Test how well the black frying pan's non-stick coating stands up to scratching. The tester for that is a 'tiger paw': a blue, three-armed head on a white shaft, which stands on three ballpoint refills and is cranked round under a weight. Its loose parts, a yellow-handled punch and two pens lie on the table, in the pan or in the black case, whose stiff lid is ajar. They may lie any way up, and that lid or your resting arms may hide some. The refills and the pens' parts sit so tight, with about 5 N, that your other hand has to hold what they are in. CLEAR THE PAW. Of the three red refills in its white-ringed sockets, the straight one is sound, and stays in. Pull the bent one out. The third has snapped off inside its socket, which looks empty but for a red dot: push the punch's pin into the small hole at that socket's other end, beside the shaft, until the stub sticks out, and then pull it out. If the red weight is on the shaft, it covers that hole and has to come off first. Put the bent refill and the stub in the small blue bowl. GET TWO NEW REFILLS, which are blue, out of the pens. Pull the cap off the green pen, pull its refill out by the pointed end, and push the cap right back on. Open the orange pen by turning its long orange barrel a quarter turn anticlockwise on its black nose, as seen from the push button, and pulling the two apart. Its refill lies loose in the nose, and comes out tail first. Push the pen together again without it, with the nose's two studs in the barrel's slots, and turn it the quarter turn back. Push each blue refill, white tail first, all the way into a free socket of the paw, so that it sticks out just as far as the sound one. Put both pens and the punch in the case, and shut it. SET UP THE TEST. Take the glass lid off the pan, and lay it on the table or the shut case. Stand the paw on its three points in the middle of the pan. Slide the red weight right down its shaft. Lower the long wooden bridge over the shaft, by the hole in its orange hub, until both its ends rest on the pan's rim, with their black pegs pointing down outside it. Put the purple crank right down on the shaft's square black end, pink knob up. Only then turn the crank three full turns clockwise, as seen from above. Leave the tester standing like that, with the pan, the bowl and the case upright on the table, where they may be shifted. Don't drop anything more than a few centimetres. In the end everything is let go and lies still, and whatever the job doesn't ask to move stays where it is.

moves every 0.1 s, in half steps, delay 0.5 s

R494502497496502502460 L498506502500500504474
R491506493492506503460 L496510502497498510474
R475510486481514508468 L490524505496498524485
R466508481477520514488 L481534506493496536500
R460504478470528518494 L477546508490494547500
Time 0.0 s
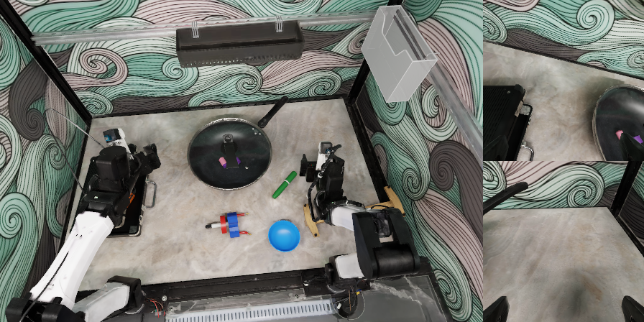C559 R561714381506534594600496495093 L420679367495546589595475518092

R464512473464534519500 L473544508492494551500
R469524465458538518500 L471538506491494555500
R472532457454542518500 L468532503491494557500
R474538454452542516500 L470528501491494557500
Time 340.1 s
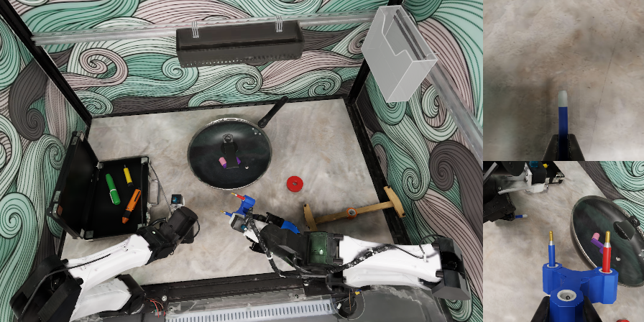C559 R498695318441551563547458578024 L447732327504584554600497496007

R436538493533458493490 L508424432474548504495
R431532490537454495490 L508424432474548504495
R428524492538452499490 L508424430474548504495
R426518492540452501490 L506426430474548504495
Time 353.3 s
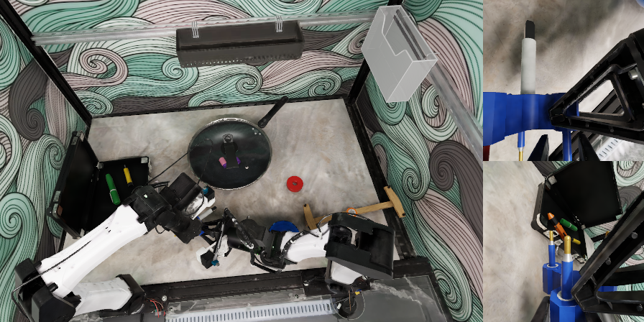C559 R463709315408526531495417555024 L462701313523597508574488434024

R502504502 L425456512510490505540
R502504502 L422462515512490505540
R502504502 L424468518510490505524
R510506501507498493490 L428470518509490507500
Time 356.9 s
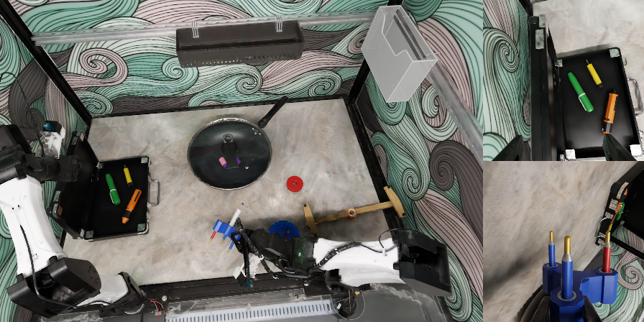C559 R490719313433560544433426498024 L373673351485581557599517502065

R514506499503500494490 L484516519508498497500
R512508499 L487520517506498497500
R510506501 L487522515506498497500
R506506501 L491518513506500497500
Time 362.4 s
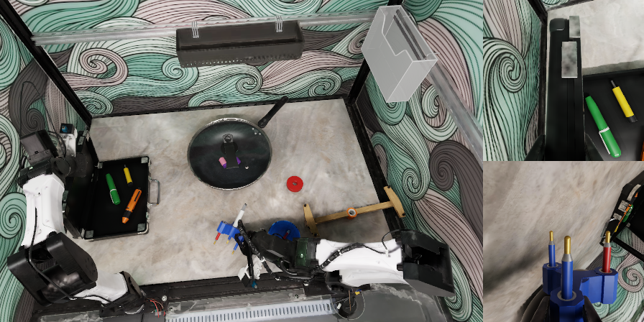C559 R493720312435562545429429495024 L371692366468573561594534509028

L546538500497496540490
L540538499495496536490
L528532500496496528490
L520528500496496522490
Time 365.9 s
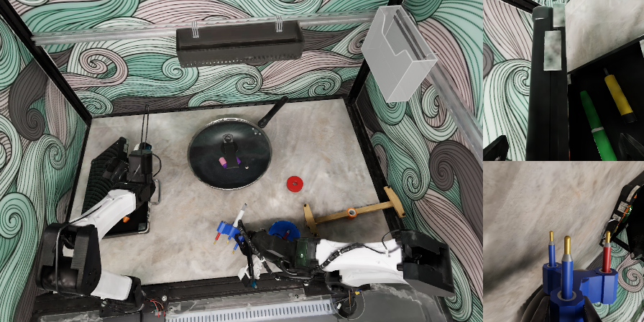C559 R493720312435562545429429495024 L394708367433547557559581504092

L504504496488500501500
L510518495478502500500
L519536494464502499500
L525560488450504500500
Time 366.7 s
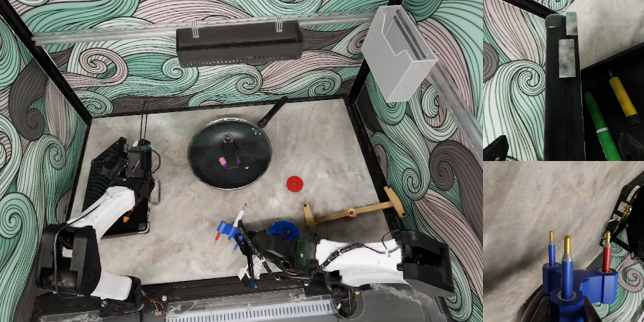C559 R493720312435562545429429495024 L394705368432548556559581502092

L541580465447506467500
L549586466449506458500
L553596466450506450500
L555600469452506448500
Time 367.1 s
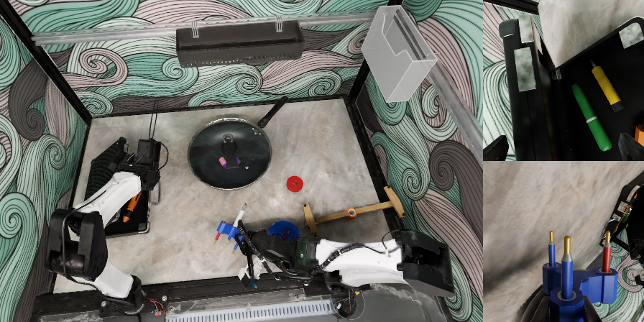C559 R493720312435562545429429495024 L399711369433561542560578481092

L543588470459504458500
L535584471463504465500
L530576473469504469500
L526572474470502471500
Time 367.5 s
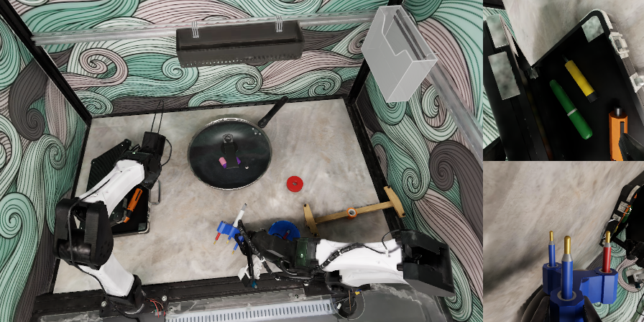C559 R493720312435562545429429495024 L404715369443575535569566470092

L524568476472502476500
L518558477475502482500
L516556477477502484500
L514554477477502486500
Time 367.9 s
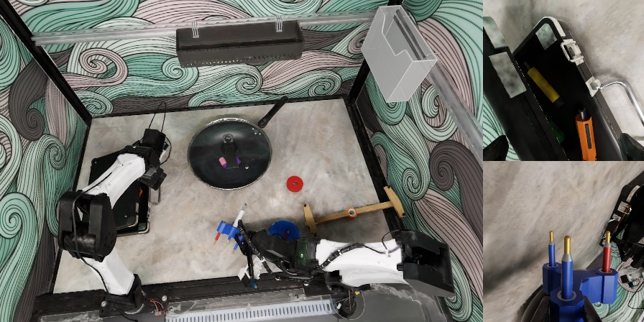C559 R493720312435562545429429495024 L408722368457586527578550463092

L512554475477502486500
L510552475479502488500
L508546475479502490500
L508546475481502492500
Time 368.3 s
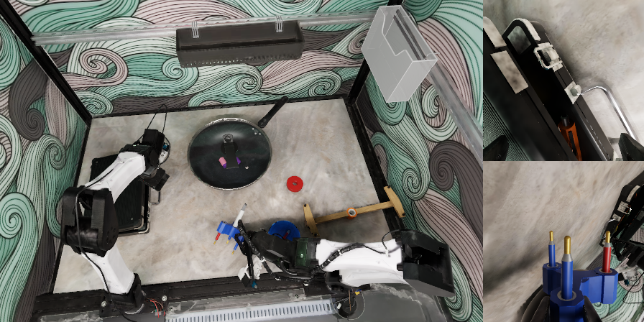C559 R493720312435562545429429495024 L410726368464590523581542460092

L506544474480502494500
L506542474480502494500
L506540474480502494500
L506540474482502494500
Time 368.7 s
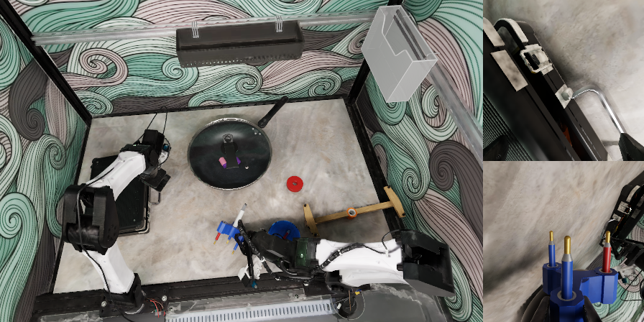C559 R493720312435562545429429495024 L411728368467592521583539459092

L506540474482502494500
L506538474482502494500
L504536476482502496500
L502526478486502497500
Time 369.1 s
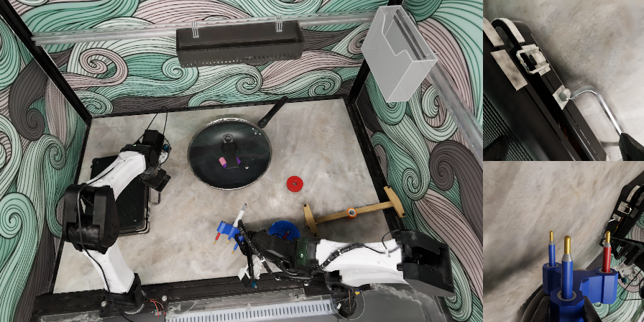C559 R493720312435562545429429495024 L411728368468592521583538459092

L500516482490500499500
L497516484490500499500
L499510488492500499500
L499504492494500499500
L503484494496500500500
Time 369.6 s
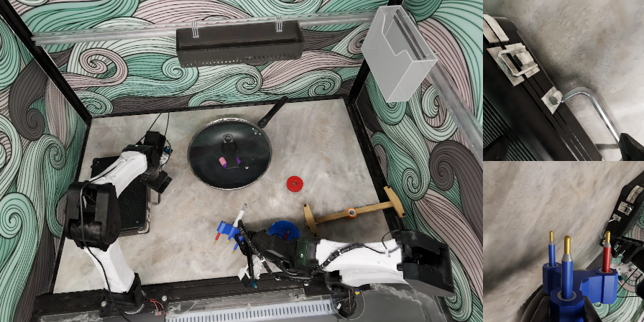C559 R493720312435562545429429495024 L412731367469593518583536458092

L504462496500500500500
L510434497
L518410502506498499500
L543392510515492493500
L569384512523488490500
L585394513527484486500
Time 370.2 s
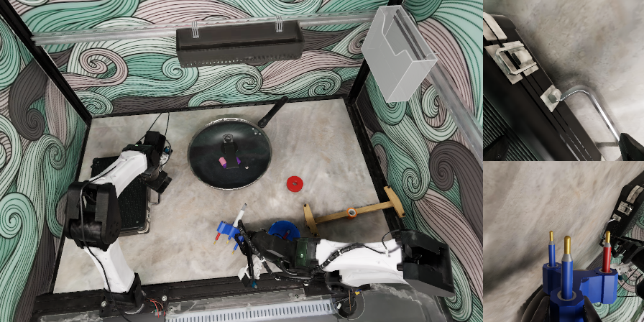C559 R493720312435562545429429495024 L412731366470594515583534456092

L587408514527480484500
L579420513528478482500
L553438511523480486500
L557444513523480486479
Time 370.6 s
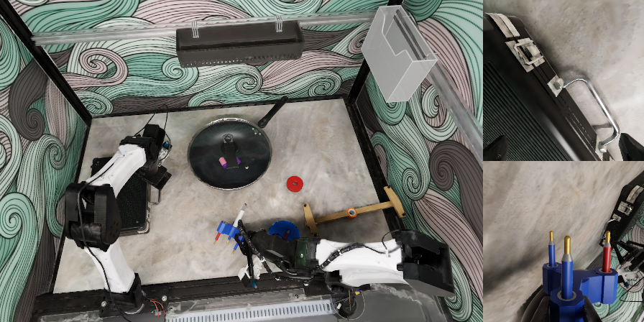C559 R493720312435562545429429495024 L417721367471595515585533459092

L565440518525480484479
L580434525530480482487
L564446522525484486500
L561454519521482486500
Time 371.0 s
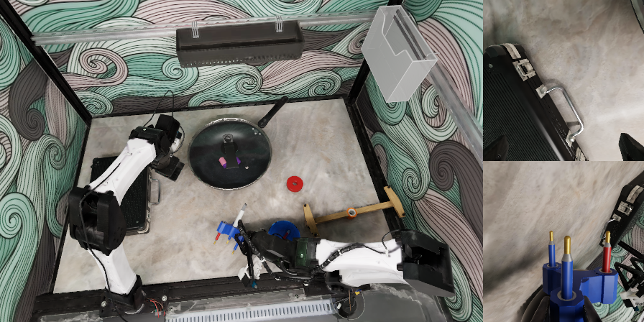C559 R493720312435562545429429495024 L430712369477595522590530467092

L563456519519480486500
L576448525523478484500
L561456519521484488500
L561456517521484488500
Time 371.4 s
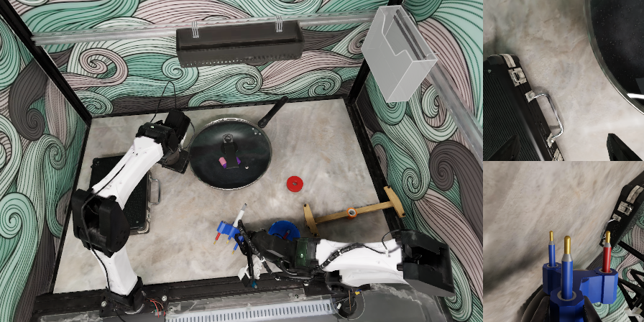C559 R493720312435562545429429495024 L441704371482593531594526477071

L558454521521480488500
L570446528525478486500
L552454523523482490500
L559466519523482490500
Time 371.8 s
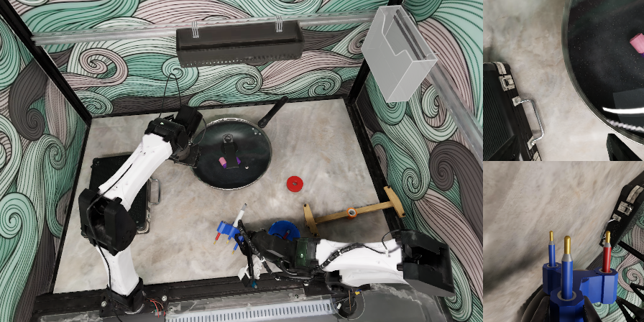C559 R493720312435562545429429495024 L452699373486592536597520485071

L562474521525478488500
L574476530529476486500
L576486531529478486500
L566492532529478486500
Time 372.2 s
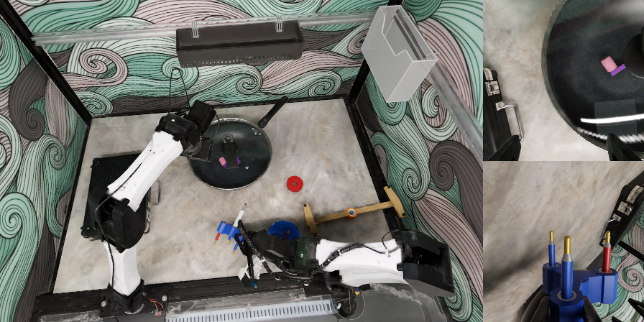C559 R493720312435562545429429495024 L462694375490591541599514493071

L551492533527480488500
L541490534527482488500
L535486531525484490500
L532482529525488490500
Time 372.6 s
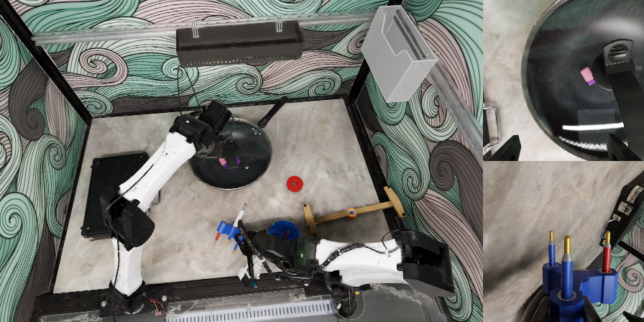C559 R493720312435562545429429495024 L471695376491589545600510501071

L528484526523490494500
L524486524521492494500
L522490522518492496500
L522494522518492496500
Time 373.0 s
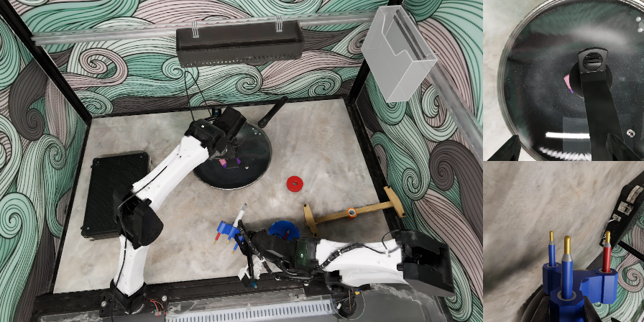C559 R493720312435562545429429495024 L478698378491586550599505509071

L520496520516492497500
L517494517514494497500
L511492515514494499500
L509486515514496499500
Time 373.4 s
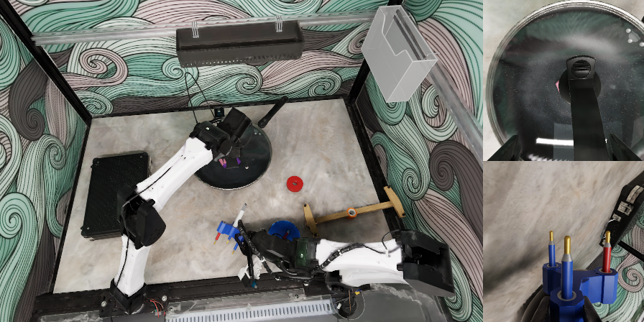C559 R493720312435562545429429495024 L481698379493585553599502511071

L507486515514496501500
L507486513512498501500
L507486513512498501500
L505488510510498501500
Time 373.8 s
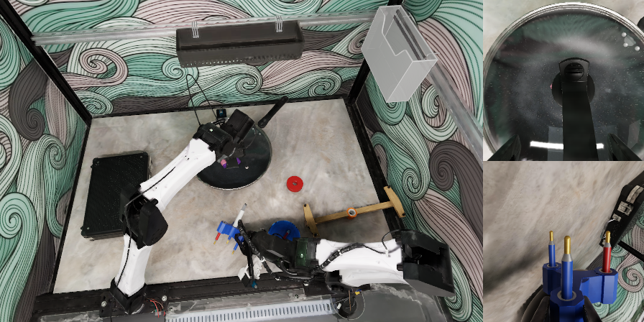C559 R493720312435562545429429495024 L483699380493584554599500513071

L503492508508498501500
L502494504
L500498502
hold
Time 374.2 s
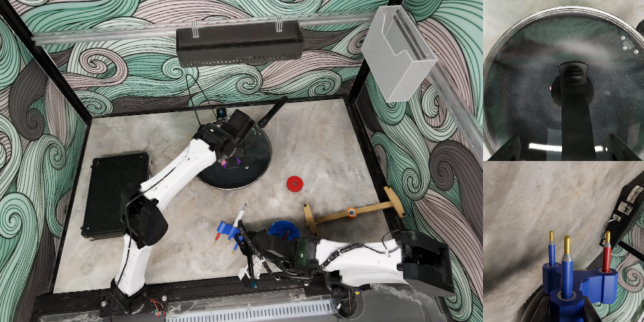C559 R493720312435562545429429495024 L483698381492583556599500514071

hold
hold
hold
L502512504
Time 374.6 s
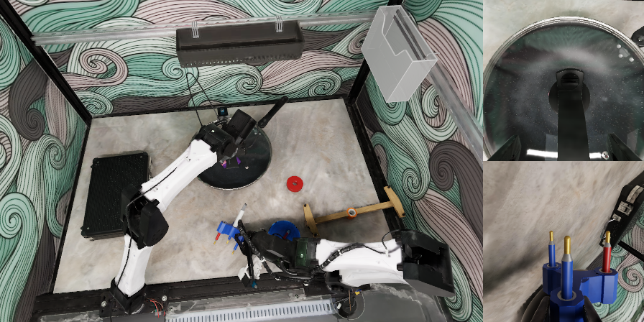C559 R493720312435562545429429495024 L483697382491580559599500515071

L503520512
L506538527
L505550535
L505550535
L502532526
L498522524
L498518524
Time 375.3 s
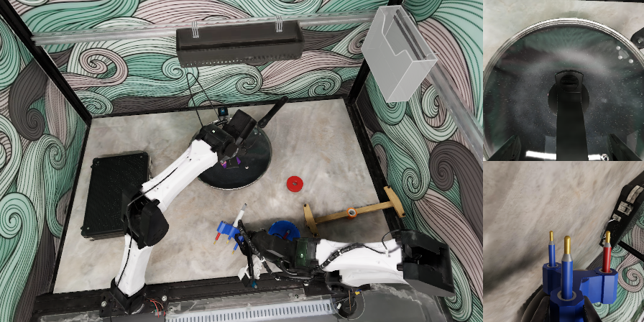C559 R493720312435562545429429495024 L484699383491580559599500515071

L498522522
L496526520
L496526518
L499522514
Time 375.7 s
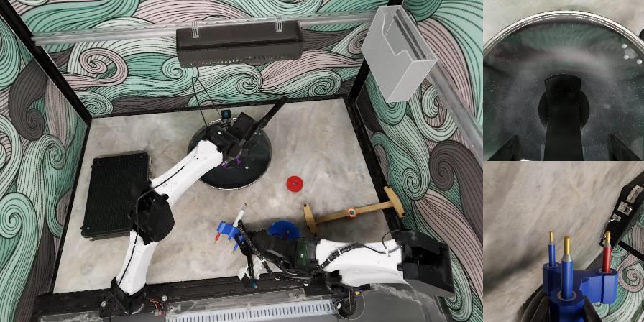C559 R493720312435562545429429495024 L485705387491580559599500515071

L499520514
L499522514
L499520512
L499516510
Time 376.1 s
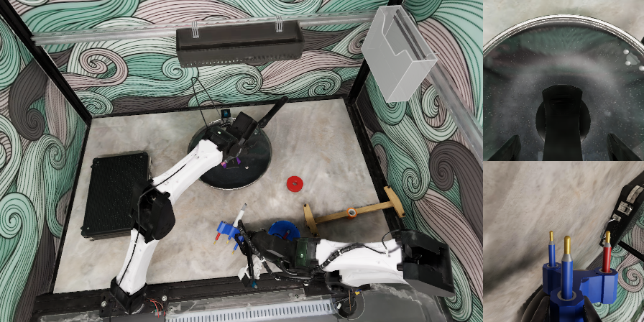C559 R493720312435562545429429495024 L485708389490580560599500516071

L499512506
L500508504
L500508504
L500508502
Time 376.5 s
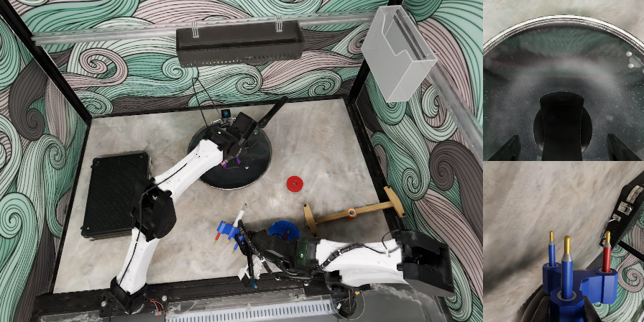C559 R493720312435562545429429495024 L485710391490579560599500516071

L500508502
L500508500
L502506498
hold
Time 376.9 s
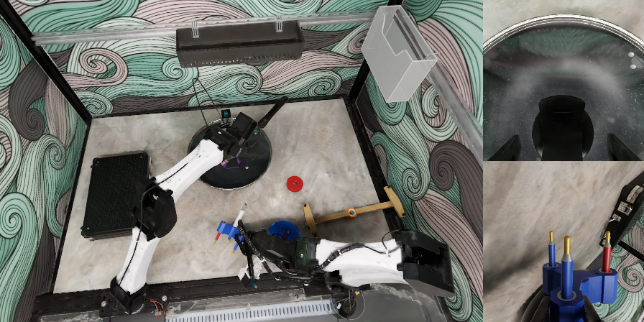C559 R493720312435562545429429495024 L485710391491580560599500515071

hold
hold
L500500500500500500460
L500500500500500500460
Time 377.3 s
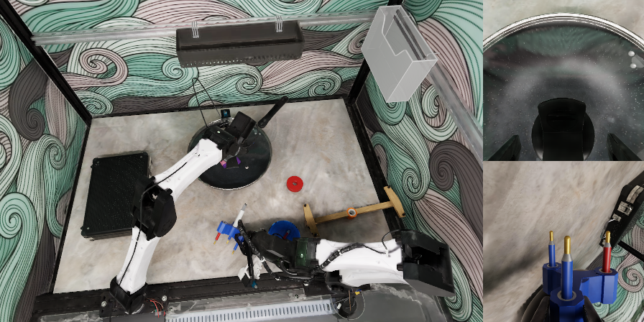C559 R493720312435562545429429495024 L485711392492580559599500514071

L500502500500500500460
L499506494498502502468
L499506494498502502469
L499506494498502502469
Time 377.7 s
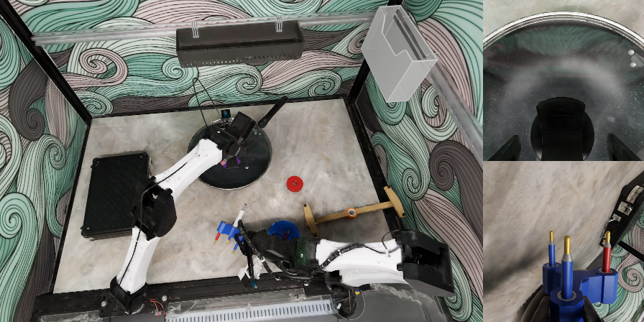C559 R493720312435562545429429495024 L485711392492580559599499514053

L499506494498502502469
L499506494
L499506494
L499506494
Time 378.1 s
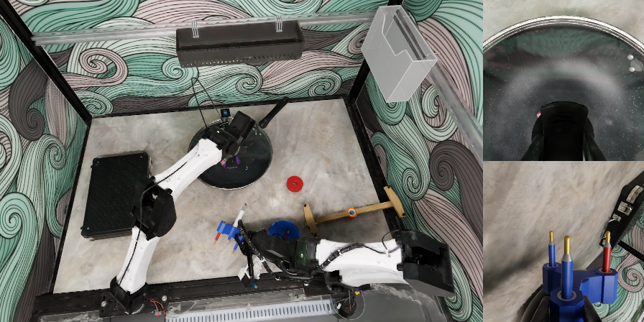C559 R493720312435562545429429495024 L485711392493580560599498515033

L499506494
L499506494
L499506494
L499506494
L499506494
L499498494
L499492494
L499474494
L497456494
L497438494
L495420494
L495416494
L495412494506500501490
L494418497510498499490
L497416508516498495490
L501416516521498494490
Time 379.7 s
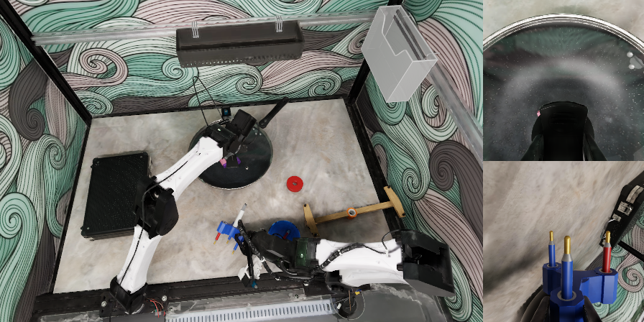C559 R493720312435562545429429495024 L485710392492582556599500514032

L502412520525498492490
L504412520525498492490
L504412520527498492490
L504412520527498492490
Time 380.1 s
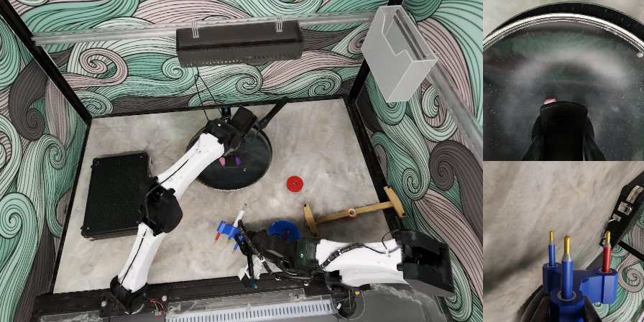C559 R493720312435562545429429495024 L483710389489586549599505514032

L504418522525496490490
L502424520525496490490
L501434516521496492490
L499448510515496493490
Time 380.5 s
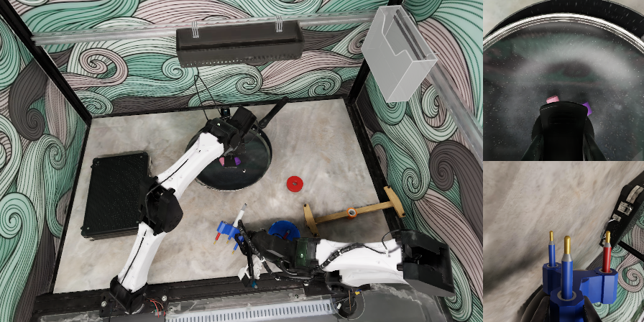C559 R493720312435562545429429495024 L483710389489587549599505513032

L499466506510498497490
L502484502
hold
L504506500
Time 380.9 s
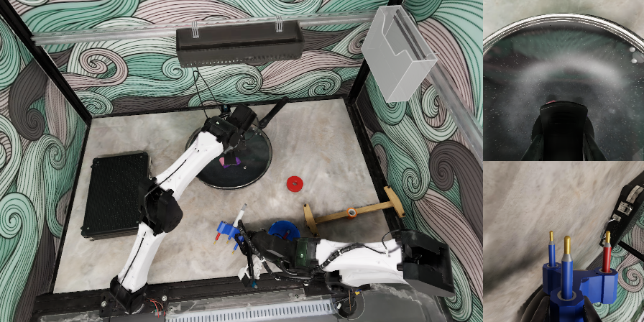C559 R493720312435562545429429495024 L484703391491583556599502514032

L502508500
L502508500
L500508500
L500508500
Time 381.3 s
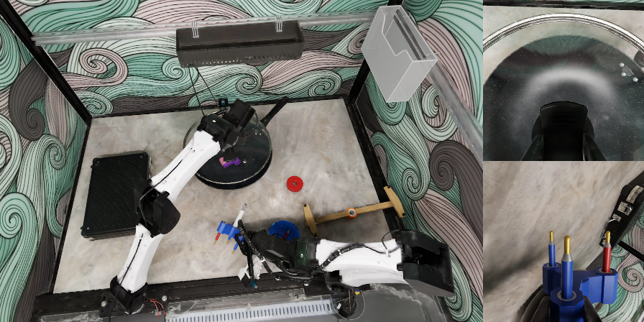C559 R493720312435562545429429495024 L483699392491580559599501515032

L498508498
L498506498
L498506498
hold
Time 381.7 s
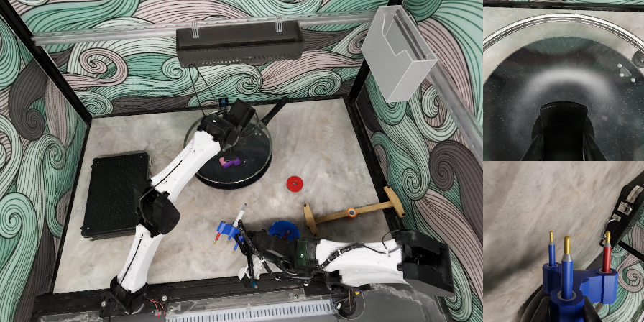C559 R493720312435562545429429495024 L484699392491580559599500515032

hold
hold
L488498495
L479496492
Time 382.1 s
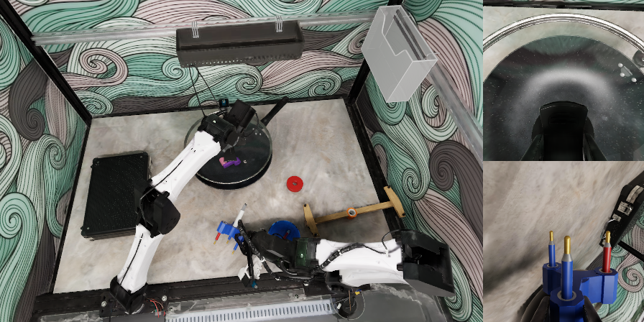C559 R493720312435562545429429495024 L484700392491580559599501515032

L455488484
L437476481500504498490
L445474489
L440472493504504494490
L442478493504504494490
